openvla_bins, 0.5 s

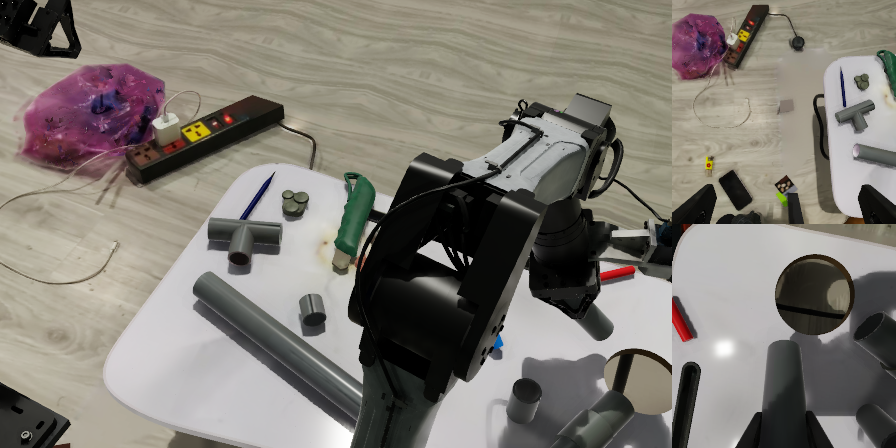R 262 83 900, 35 66 67, -17 75 -64, 27. L -313 -196 854, 25 25 94, 88 34 -32, 95. Camera 817, 0 -66 -75

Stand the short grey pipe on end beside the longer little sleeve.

86 131 112 147 102 190 0 128 128 128 128 128 128 255
